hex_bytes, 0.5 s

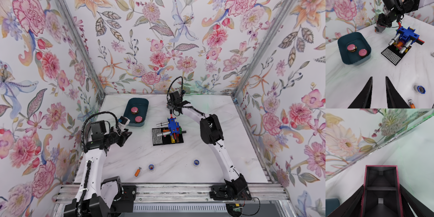R 101 823 732, -2 66 76, 86 39 -32, 66. L -188 696 394, 51 57 64, 78 0 -62, 28. Camera 882, 1 77 63, 100 -1 0

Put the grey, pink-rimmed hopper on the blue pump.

8367ED79D807800809BC2800800800800800800B15
